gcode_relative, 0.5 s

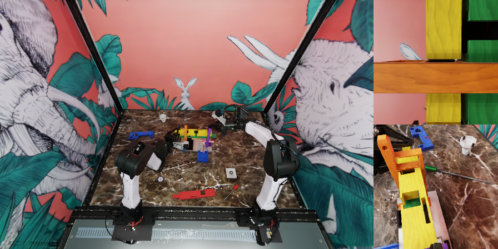R 432 -92 183, 23 87 -44, 96 -26 -2, 0. L 430 109 134, 90 -43 0, 0 -1 -100, 32. Camera -129 56 874, 64 -1 -77, 1 -100 1

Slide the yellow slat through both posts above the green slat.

T1 G91 G1 X0.0 Y0.0 Z0.0 A0.0 B-0.2 C0.0 S0.0
T2 G91 G1 X-0.7 Y19.1 Z-0.1 A0.1 B0.0 C0.1 S33.2
